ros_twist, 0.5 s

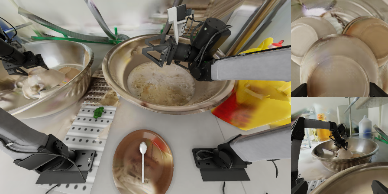R 315 -13 315, 12 98 13, 99 -10 -11, 91. L 391 574 157, 34 24 -91, 56 -83 -1, 87. Camera -17 -2 462, 60 -1 -80, -1 -100 1

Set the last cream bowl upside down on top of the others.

right_twist: {linear: {x: 0.000, y: 0.000, z: 0.000}, angular: {x: 0.00, y: 0.00, z: 0.00}}
right_gripper: {position: 0.092}
left_twist: {linear: {x: 0.001, y: 0.000, z: -0.020}, angular: {x: 0.01, y: -0.01, z: 0.00}}
left_gripper: {position: 0.046}
